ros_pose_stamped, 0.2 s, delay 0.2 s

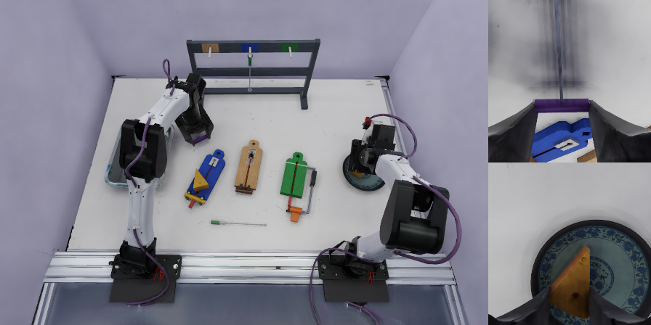R 316 -361 41, 52 -8 -85, -15 -99 0, 41. L 433 174 31, 13 3 -99, 49 -87 3, 55. Camera -148 8 966, 46 1 -89, 0 -100 -1
right_pose: {position: {x: 0.3156, y: -0.3612, z: 0.0409}, orientation: {x: 0.958, y: -0.074, z: 0.275, w: 0.022}}
right_gripper: {position: 0.0410}
left_pose: {position: {x: 0.4328, y: 0.1737, z: 0.0310}, orientation: {x: 0.965, y: 0.255, z: 0.065, w: 0.001}}
left_gripper: {position: 0.0553}

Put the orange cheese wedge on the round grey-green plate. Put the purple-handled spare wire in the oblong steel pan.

right_pose: {position: {x: 0.3157, y: -0.3612, z: 0.0410}, orientation: {x: 0.958, y: -0.074, z: 0.275, w: 0.022}}
right_gripper: {position: 0.0000}
left_pose: {position: {x: 0.4244, y: 0.1754, z: 0.0169}, orientation: {x: 0.966, y: 0.254, z: 0.045, w: -0.013}}
left_gripper: {position: 0.0151}
